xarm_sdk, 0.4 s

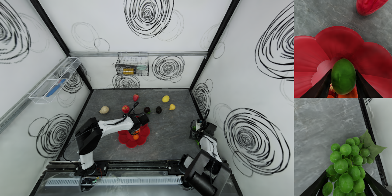R 206 -449 36, 44 -19 -88, -24 -97 9, 71. L 273 53 38, 37 23 -90, 69 -72 10, 49. Camera -57 -60 799, 64 -1 -77, -1 -100 0
right.set_servo_cartesian([205.7, -449.0, 36.0, 174.2, -28.2, -11.4])
right.set_gripper_position(667)
left.set_servo_cartesian([273.1, 53.0, 37.9, 173.5, -25.2, 46.8])
left.set_gripper_position(462)

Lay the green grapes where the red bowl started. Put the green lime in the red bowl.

right.set_servo_cartesian([202.9, -441.5, 28.3, 175.6, -28.0, -10.4])
right.set_gripper_position(845)
left.set_servo_cartesian([276.6, 61.5, 32.1, 173.3, -27.2, 48.0])
left.set_gripper_position(62)
